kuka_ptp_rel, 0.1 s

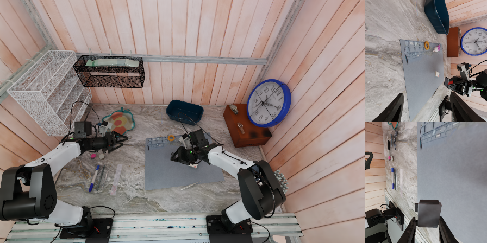R joints 26 87 48 -18 -36 34, 273 -63 107, 14 73 -67, 10 -69 -72, 30. L joints 5 87 51 -18 54 -27, 349 197 151, 40 -78 -48, 0 -53 85, 63. Camera -105 -59 853, 64 -5 -77, -3 -100 4

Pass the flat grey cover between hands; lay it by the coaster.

R: PTP_REL {A1 0.01, A2 2.02, A3 -1.79, A4 13.23, A5 -5.37, A6 7.64}
R: GRIP(18.7)
L: PTP_REL {A1 -3.55, A2 1.40, A3 -2.61, A4 10.46, A5 1.86, A6 -8.40}
L: GRIP(64.0)
